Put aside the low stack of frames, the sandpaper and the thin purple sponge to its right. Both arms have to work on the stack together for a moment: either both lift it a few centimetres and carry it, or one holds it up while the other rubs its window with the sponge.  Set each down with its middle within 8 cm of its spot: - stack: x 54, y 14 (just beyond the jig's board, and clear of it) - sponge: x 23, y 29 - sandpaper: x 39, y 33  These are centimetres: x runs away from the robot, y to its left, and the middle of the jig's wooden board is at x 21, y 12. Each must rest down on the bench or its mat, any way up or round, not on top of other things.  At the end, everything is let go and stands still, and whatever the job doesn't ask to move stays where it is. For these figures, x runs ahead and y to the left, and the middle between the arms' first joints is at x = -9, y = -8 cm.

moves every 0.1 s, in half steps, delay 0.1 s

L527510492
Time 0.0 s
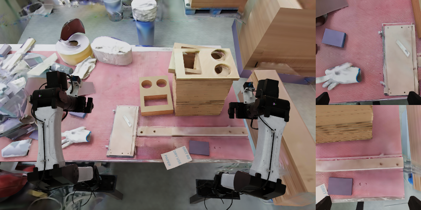C557 R591668350504589545600498495095 L414668357502589545600501493095

L553520481500502500500
L576526473
L553510479506498500500
L547504485508500501500
L551510487506506500500
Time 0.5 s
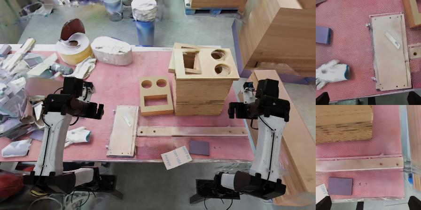C557 R591668350504589545600498495095 L425673353505591542599501487095

L567520482504516502500
L551512485504512500500
L549510487506510500495
L555512486506512500495
L571520481504518500500
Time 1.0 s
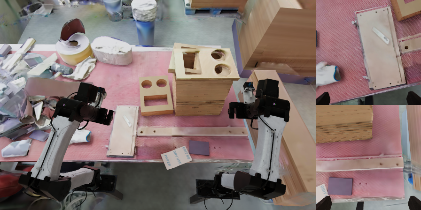C557 R591668350504589545600498495095 L438679348509592539596503473090

L553510487504512498500
L549510489504510498493
L557512486504512500493
L572522479502520500500
L555516486502514500500
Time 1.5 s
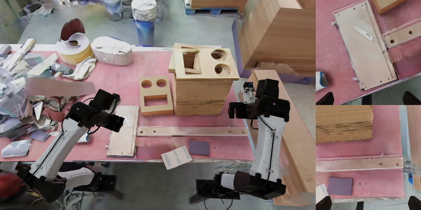C557 R591668350504589545600498495095 L452683343514592536590503457084

L553518491502510500493
L561520492502512500493
L575528485500518500500
L557520490500514500500
L557520492502512500493
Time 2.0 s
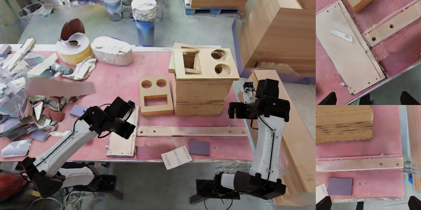C557 R591668350504589545600498495095 L465688338518593532583503445078

L563520488502514500493
L577526483500520500500
L559522488500514500500
L559522490500514498493
L565522486500516498493
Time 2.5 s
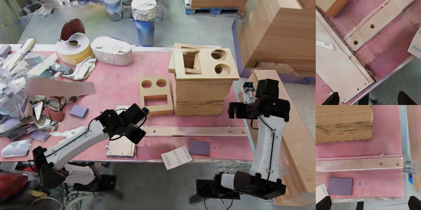C557 R591668350504589545600498495095 L476692335520594528576504435068

L580526479498522498500
L563522486498516500500
L565518486500516498495
L573512483500520496495
L590514478500526494500
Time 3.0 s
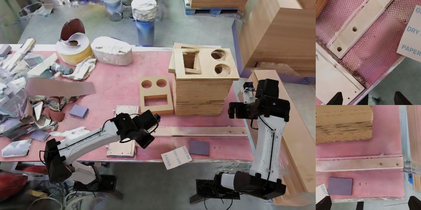C557 R591668350504589545600498495095 L488699330520595523566504425061

L573506487500520494500
L573510489501520492500
L575516487499524492500
L587524482498530494500
L571518487498524494500
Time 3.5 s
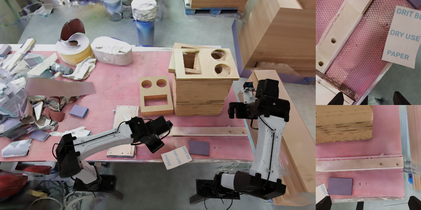C557 R591668350504589545600498495095 L500706327522596518555503417061

L569526490498524494500
L567532494499526492500
L572542495498530494500
L563536494498526494500
L552530497501518492500
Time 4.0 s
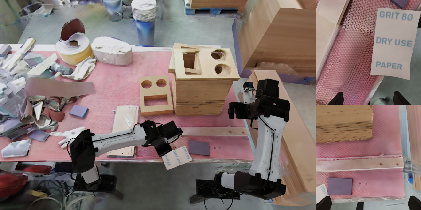C557 R591668350504589545600498495095 L509717325522597512543502410061

L544522501503512490500
L538524502503508492500
L530532500500508496500
L522534497498506498500
L516530497498506498500
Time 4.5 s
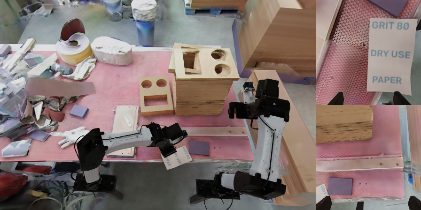C557 R591668350504589545600498495095 L515721326526596513540501408061

L514526497
L514524497
L512524497
L512526497
L510522495
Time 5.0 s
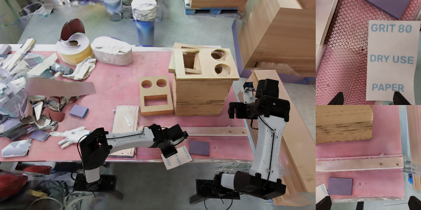C557 R591668350504589545600498495095 L516724327527596512539501408061

L508516495
L504512494
L505508492
L503510492
L503508492
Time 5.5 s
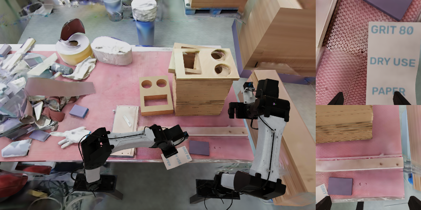C557 R591668350504589545600498495095 L517725327527595512539501408061

L503508492
L503508492
L503508492
L503508492
L502508494
L502508496
L500506498
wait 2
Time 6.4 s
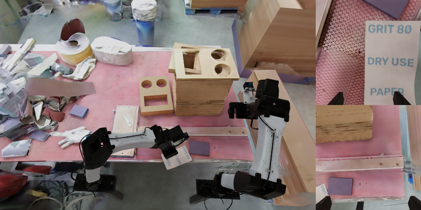C557 R591668350504589545600498495095 L517726326527596511538500407061

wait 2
L512518501500502502500
L524534502500504502500
L532548504
L540548507502506498500
L541534511502504494500
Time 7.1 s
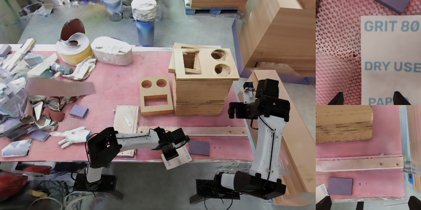C557 R591668350504589545600498495095 L519735325523597509536501407061

L543526513505502492500
L539520513505500490500
L535516512505500490500
L537522512505500490500
L537528514505500490500
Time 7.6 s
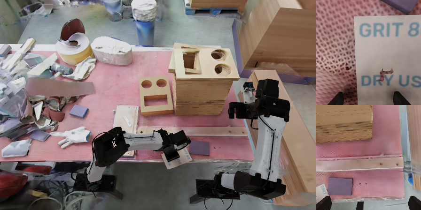C557 R591668350504589545600498495095 L520739325522597509535501406060

L537532514505500490500
L539534515505500490500
L539534515505500490460
L539534515505500490460
L533534524508498493460
L527536518506498494475
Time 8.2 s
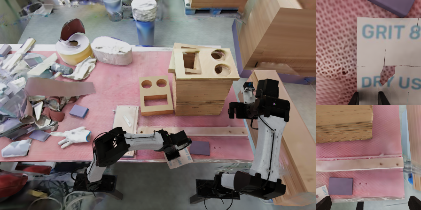C557 R591668350504589545600498495095 L521739326524597509535500406017

L527536512504500494483
L528538508502500494487
L528536508502500494487
L528536508502500494487
L528498508502500494490
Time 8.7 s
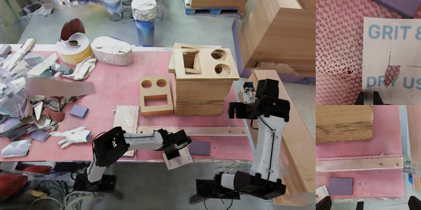C557 R591668350504589545600498495095 L521739326524597509535501406013

L527458510502500494490
L523422512503500492490
L511390511503500492490
L491368511503500490490
L477350515505500488490
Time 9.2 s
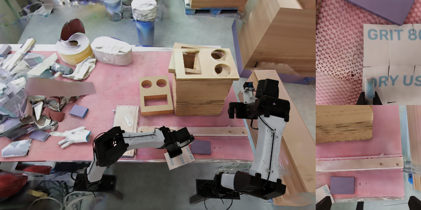C557 R591668350504589545600498495095 L524731327525596510534501406010

L471346516505500484490
L468356524505498484490
L467386522505498488490
L469410516503498492490
L477436509
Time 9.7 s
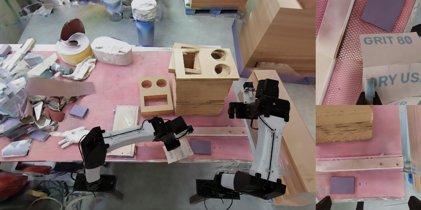C557 R591668350504589545600498495095 L520710330532594512534501406010

L486450507
L492456505
L495458508502500494490
L497456508505498492490
L499456510505498492490
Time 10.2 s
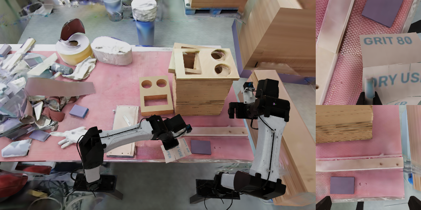C557 R591668350504589545600498495095 L519709330531594511533500406010

L499458510505498492490
L499458510505498492490
L499458510505498492490
L499460510505498492490
L499460510505498492490
L499460510505498492490
L499460510505498490490
L500500500500500500490
L500500500
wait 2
L477498521500492500490
L453494541500484500490
L432492556500478500490
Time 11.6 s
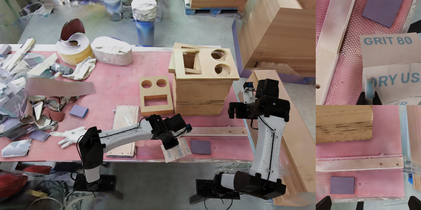C557 R591668350504589545600498495095 L517710331530595511535500406010

L445484545500482498490
L447476541502484496490
L443478540502484496490
L429482548500480498490
L443484540500484498490
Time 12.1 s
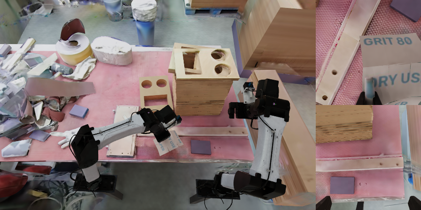C557 R591668350504589545600498495095 L505709342528595515547500412010

L445482541500484498490
L442486536500484500490
L429486544498480500490
L440486532500484500490
L440486534500484500490
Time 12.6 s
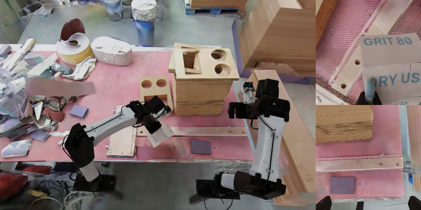C557 R591668350504589545600498495095 L494707353526595519559500419010

L438486534500484500490
L429486544498480500490
L440488532498484500490
L442486530500484500490
L442482532500484500490
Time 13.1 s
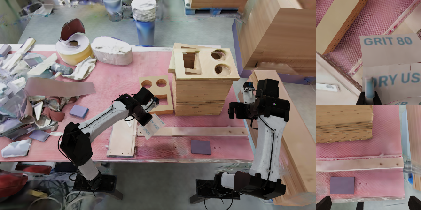C557 R591668350504589545600498495095 L484706361523595521568500426010

L433480542500482498490
L446480535500484498490
L449476539502484498490
L449474543502484498490
L439474552502482498490
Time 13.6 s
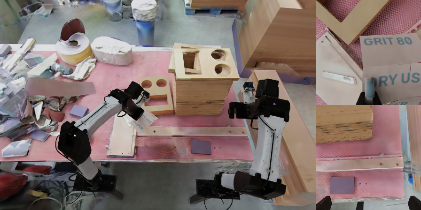C557 R591668350504589545600498495095 L473705368520595523576500435010

L449484541500484500490
L449492539498484500490
L449496541496484502490
L439494552498480500490
L449494543498484500490
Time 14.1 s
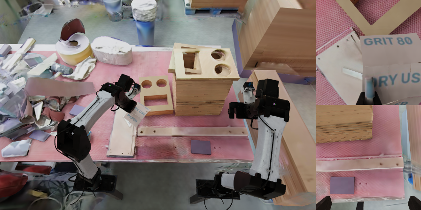C557 R591668350504589545600498495095 L463703377518595526583500444010

L449494539498484500490
L449494541496484500490
L439492552498480500490
L449496541498484502490
L447498539496484502490
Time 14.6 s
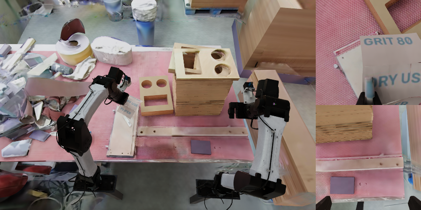C557 R591668350504589545600498495095 L449701388514595529590500457010

L445496541496484502490
L435494552496480502490
L446496537496484502490
L446498535496482502490
L444498536496482502490
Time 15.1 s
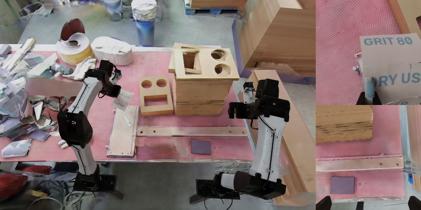C557 R591668350504589545600498495095 L439700397511595529594500467010

L433496550496478502490
L444502536496480502490
L438514530494480502490
L438520526494478502490
L427522539494474502490
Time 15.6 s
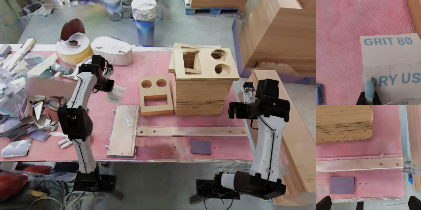C557 R591668350504589545600498495095 L429700405508595530597500476010

L442520530496478500490
L441534520496476500490
L443546510496476500490
L435560516496472502490
L447552515496476502490
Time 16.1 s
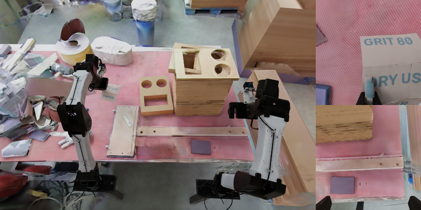C557 R591668350504589545600498495095 L419705409505596529599499488010

L447562515498482502490
L449572509500490502490
L443584506500494500490
L453558509
L455552517506498502490
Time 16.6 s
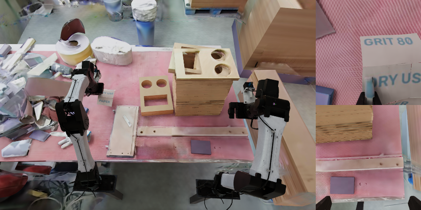C557 R591668350504589545600498495095 L408718409502596526600499496010

L459562517
L459580511
L463572508
L467564510
L475552510
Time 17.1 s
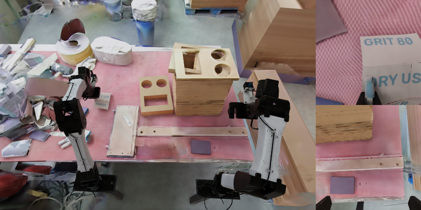C557 R591668350504589545600498495095 L402728410500596527600501496010

L481550509
L484550505
L484546503
L486542501
L488536499
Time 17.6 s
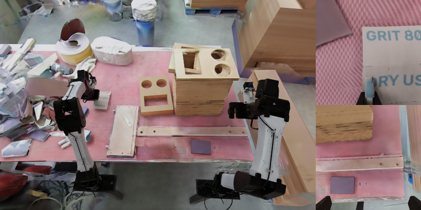C557 R591668350504589545600498495095 L399734412500596529600501495010

L488536499
L488536497
L488538497
L490534495496498498536
L492528495498498498536
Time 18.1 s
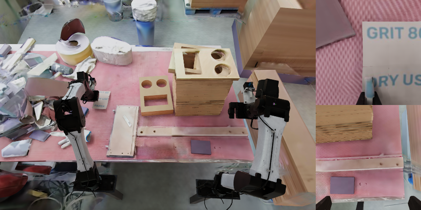C557 R591668350504589545600498495095 L398737412500596530600501495018

L494522496498498498526
L496520496
L494518496
L496518496
L496518496
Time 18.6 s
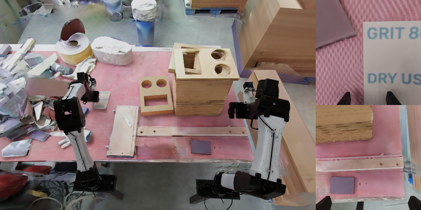C557 R591668350504589545600498495095 L398737412500595530600501495044

L496518494
L496518494
L496518494
L496518494
L496518494
L496516494
L496514496
L498508498
hold
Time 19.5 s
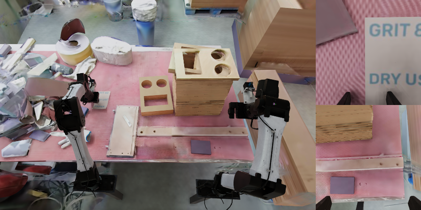C557 R591668350504589545600498495095 L397739411501596529600500496044

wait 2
L500456500
L500412500
L512370495500502498500
L523340491502506498500
L556350464502518498500
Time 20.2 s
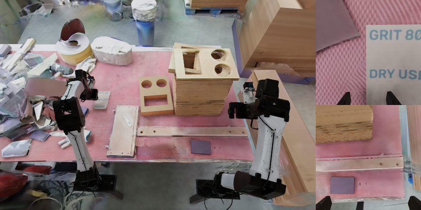C557 R591668350504589545600498495095 L397729413502596528600500496044

L586358445504530496500
L577392449504526496500
L581426451504528496500
L577460451500526496500
L586476445500528496500
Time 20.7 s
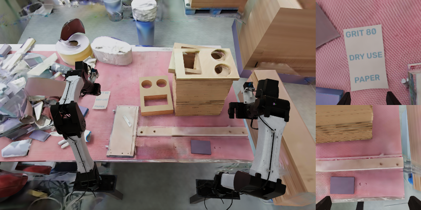C557 R591668350504589545600498495095 L410714406508595529598497481044

L563468462504522498500
L570456468510524499508
L572450473514524497508
L583456463514528497505
L566458474514522497500
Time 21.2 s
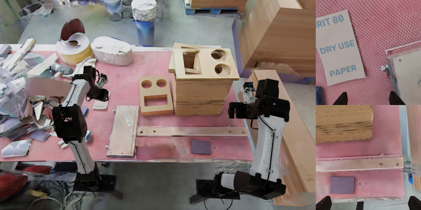C557 R591668350504589545600498495095 L423714397514596525594495468052

L566460476514522497506
L568462474514524497506
L580464465512528497500
L566462474512522497500
L568460474514522495506
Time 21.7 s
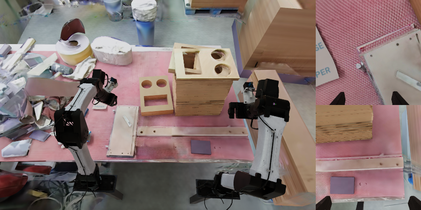C557 R591668350504589545600498495095 L437714391519595524588494454057

L568462470514522495506
L579464461512526495500
L564462472512522495500
L568462472512522493506
L570466468512522493506
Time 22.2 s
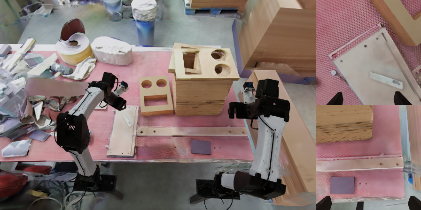C557 R591668350504589545600498495095 L449713386525594523581493442065

L581468461512526493500
L566466470512522495500
L566464472512522493506
L568464470512522493506
L579466461512526493500
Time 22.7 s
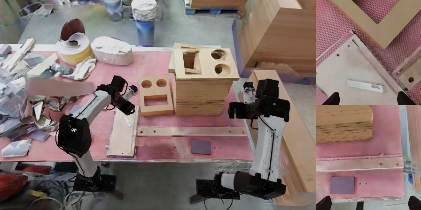C557 R591668350504589545600498495095 L461713380529593521573493432073

L564466468512522493500
L564466468512522493507
L566466466512522493507
L579466461512526493500
L564466468510520493500
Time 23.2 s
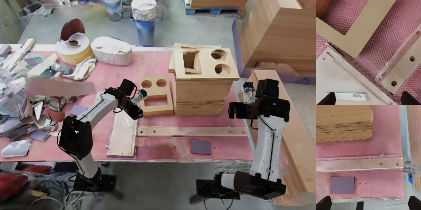C557 R591668350504589545600498495095 L475712373534592518561493421079

L562466468511520491506
L566466468511522491506
L579466463511524491500
L566468468511522491500
L568468470511522491506
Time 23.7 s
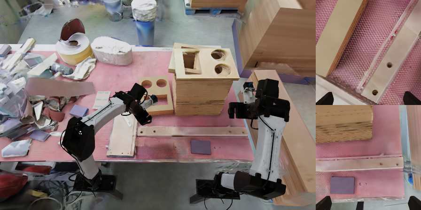C557 R591668350504589545600498495095 L488712365538591514549493413085

L572468475511522491506
L584468469511526491500
L570470478509520491500
L572474477509522491500
L574476475508522493500
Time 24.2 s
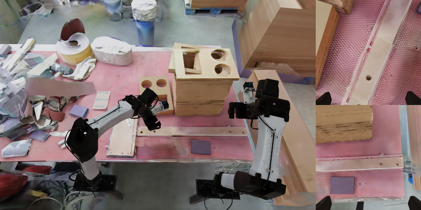C557 R591668350504589545600498495095 L499711359542590511537494407090

L588474470509526491500
L574474475509522491500
L570474474509522491500
L574472475507522490500
L588472470509526491500
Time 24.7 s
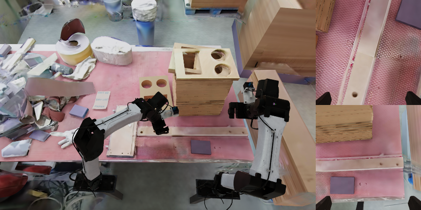C557 R591668350504589545600498495095 L511711354545589507525495403090

L570474472507522492500
L568478464505524492500
L570476464505524492500
L583476461505526492500
L562480466504522494500
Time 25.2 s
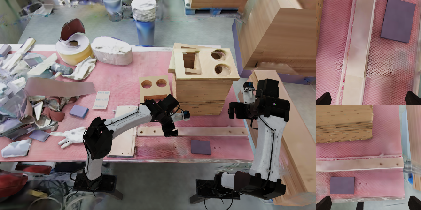C557 R591668350504589545600498495095 L526710349548588503511497401090

L563486460502522494500
L565488460502522494500
L581488459504524494500
L560488466502518494500
L559502462502512496500
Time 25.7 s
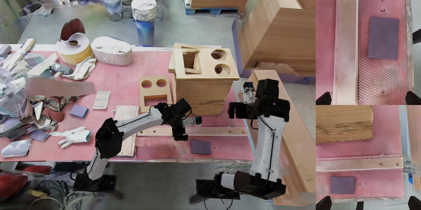C557 R591668350504589545600498495095 L540711342550586498497499400090

L556514466500506498500
L570518470
L559512480
L545514487
L534510496504496494500
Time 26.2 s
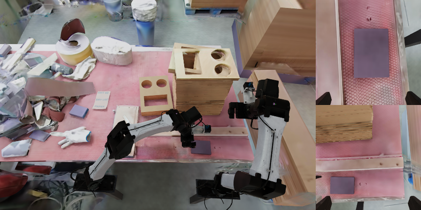C557 R591668350504589545600498495095 L548719336548588494492497400090

L534508502505496492500
L530512504504496494500
L528512502504496494500
L524508498504498494500
L524504496504498494500
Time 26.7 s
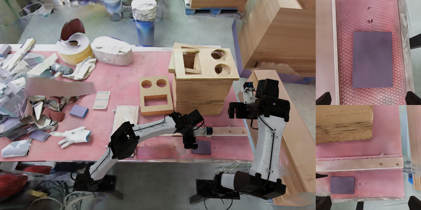C557 R591668350504589545600498495095 L551723337549587495493498400090

L520506495
L518512495
L516516495
L514510495
L512502495
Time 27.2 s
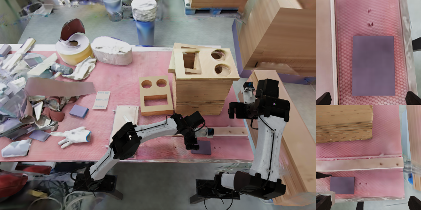C557 R591668350504589545600498495095 L553726337550586496493499400090

L510496497
L508494497
L506496496
L506496498
L504496498
L504496498
L504496496
L504496496
L504496498
L504496496
L504496496
L504496498
L504496496
L511514491
L517532485
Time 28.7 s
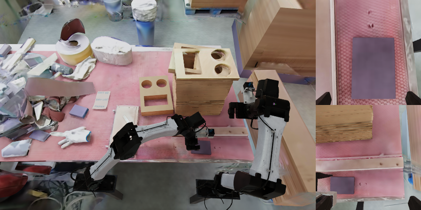C557 R591668350504589545600498495095 L554725337551586496494500400090

L521550481
L521562479
L521560487
L522554493
L520542499
